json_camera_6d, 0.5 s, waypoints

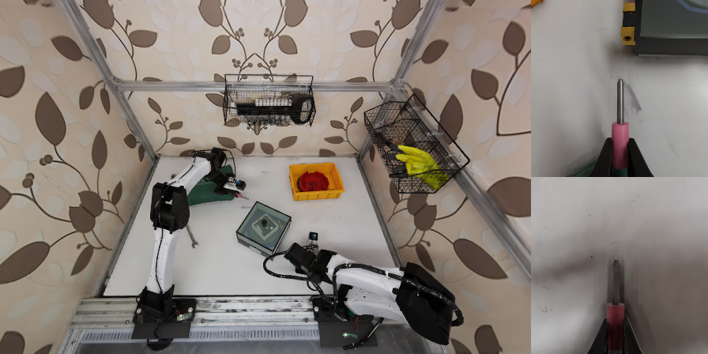R 165 333 852, 7 24 97, 98 15 -11, 13. L -132 77 984, 53 60 61, -39 80 -45, 13. Camera 885, 0 -63 -78
{"right": {"position": [0.165, 0.333, 0.852], "rotation": [0.168, -0.960, 0.225, 0.983, 0.147, -0.109], "gripper": 0.013}, "left": {"position": [-0.132, 0.077, 0.984], "rotation": [0.754, 0.002, -0.657, -0.394, 0.802, -0.450], "gripper": 0.013}}

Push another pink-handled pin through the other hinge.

{"right": {"position": [0.164, 0.306, 0.827], "rotation": [0.111, -0.965, 0.236, 0.993, 0.100, -0.057], "gripper": 0.000}, "left": {"position": [-0.100, 0.097, 0.989], "rotation": [0.760, -0.012, -0.650, -0.376, 0.808, -0.455], "gripper": 0.000}}
